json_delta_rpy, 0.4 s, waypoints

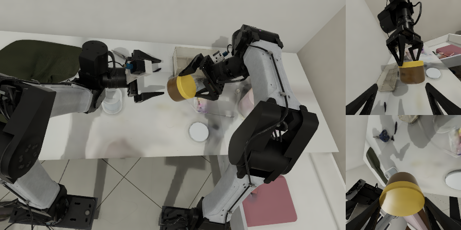R 381 -116 183, 4 62 -79, -35 -73 -59, 81. L 374 -16 196, 31 -95 -9, -89 -25 -38, 94. Camera -5 -5 699, 46 -12 -88, 10 -98 18

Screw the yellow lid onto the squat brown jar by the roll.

{"right": {"position": {"x": 3.3, "y": -0.2, "z": 39.1}, "rotation": {"roll": 5.8, "pitch": -5.3, "yaw": -0.1}, "grip": 0.44}, "left": {"position": {"x": -0.8, "y": -8.7, "z": 2.2}, "rotation": {"roll": 0.0, "pitch": 0.0, "yaw": -0.4}, "grip": 1.00}}
